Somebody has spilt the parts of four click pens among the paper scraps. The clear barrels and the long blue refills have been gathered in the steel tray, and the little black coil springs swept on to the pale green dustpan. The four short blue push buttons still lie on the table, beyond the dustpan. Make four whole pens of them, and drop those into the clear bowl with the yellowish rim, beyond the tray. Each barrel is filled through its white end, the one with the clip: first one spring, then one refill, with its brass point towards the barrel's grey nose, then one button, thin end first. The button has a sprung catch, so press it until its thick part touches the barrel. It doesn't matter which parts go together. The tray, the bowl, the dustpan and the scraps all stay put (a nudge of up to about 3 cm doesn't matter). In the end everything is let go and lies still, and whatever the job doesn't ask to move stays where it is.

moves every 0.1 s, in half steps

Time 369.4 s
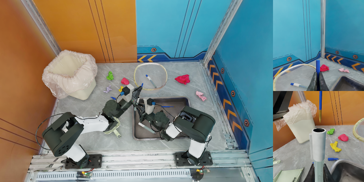C557 R495691354430504571569530566014 L503656362569478569571500430005

R499494498
R499494498
R499494498
R498494497
R499494498
R499494498
R500494500
R499494498
R500494500
R499494498
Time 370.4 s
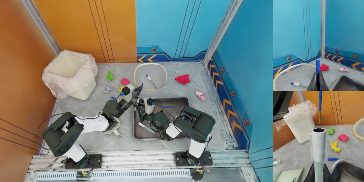C557 R495691354430504571569530566014 L504656362569478569571500430005

R499494498
R499496498
R500496500
hold
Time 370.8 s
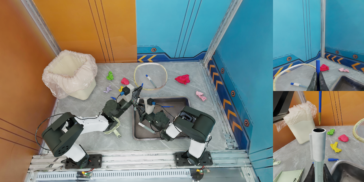C557 R495691354430503571569530566014 L503656362569478569571500430005

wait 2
L499504498
L496508498
L496510498
L496514498
L497518495498500501496
L497522495
L494528495
L491532494500498500496
L489542491
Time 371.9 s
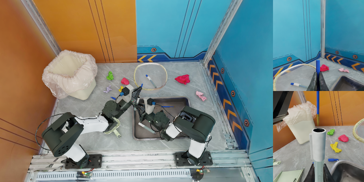C557 R495691354430503571569530566014 L503656361568477569571500430005

L490552490
L490558492
L490554492
L488546494
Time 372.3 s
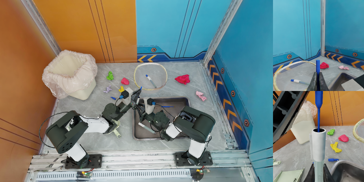C557 R495691354430503571568530566014 L502662360569478569571500430005

L491534494
L492534496
L492536496
L491542494
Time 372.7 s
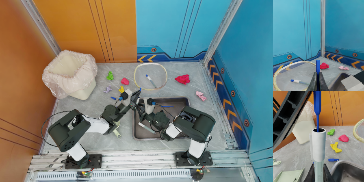C557 R495691354430503571568530566014 L501663359568476569571500430005

L491546494
L492540496
L493532497
L493528497
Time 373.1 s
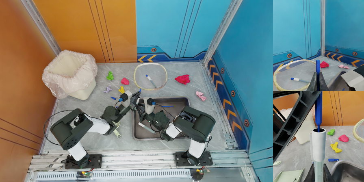C557 R495691354430503571568530566014 L501665359568476569571500430005

L493528497
L493530497
L493530497
L494526499
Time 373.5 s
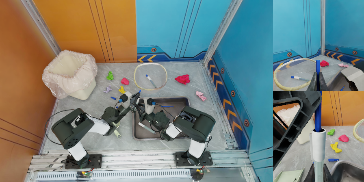C557 R495691354430503571568530567014 L500667358568477569571500430005

L497514499
L498510501
L499510503
L498510504
